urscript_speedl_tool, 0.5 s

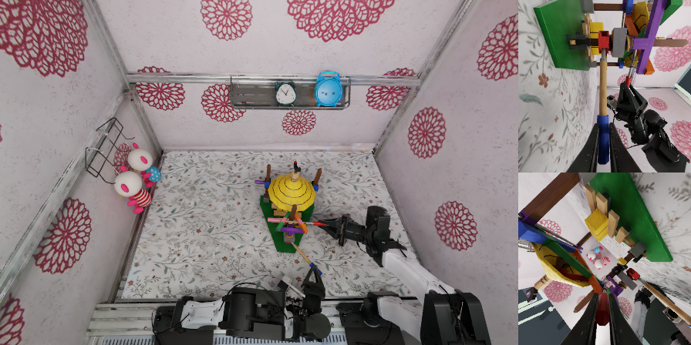R 238 763 366, -84 33 42, -8 71 -70, 15. L 203 828 223, 23 1 97, 0 -100 1, 15. Camera 909, 1 79 62, 100 -2 0

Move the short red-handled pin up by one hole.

speedl(in_tool([0.000, 0.000, 0.000, 0.00, 0.00, 0.00]), a=5) # right
rq_move(221) # right
speedl(in_tool([0.000, 0.000, 0.000, 0.00, 0.00, 0.00]), a=5) # left
rq_move(226) # left
